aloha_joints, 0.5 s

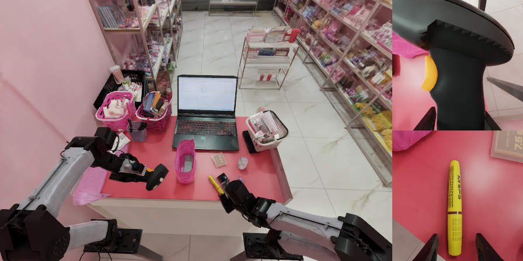R joints 49 61 13 -3 11 10, 190 -135 23, 55 36 -76, 57 -82 2, 44. L joints 0 73 60 -74 32 104, 208 221 158, 6 -53 -85, -96 21 -19, 51. Camera -96 -34 804, 64 3 -77, 3 -100 -2
[0.005, 1.266, 1.055, -1.293, 0.557, 1.821, 0.54, 0.864, 1.062, 0.235, -0.050, 0.185, 0.171, 0.46]

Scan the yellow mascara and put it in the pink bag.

[0.005, 1.266, 1.055, -1.293, 0.557, 1.821, 0.49, 0.851, 1.141, 0.185, 0.142, 0.166, 0.160, 0.41]
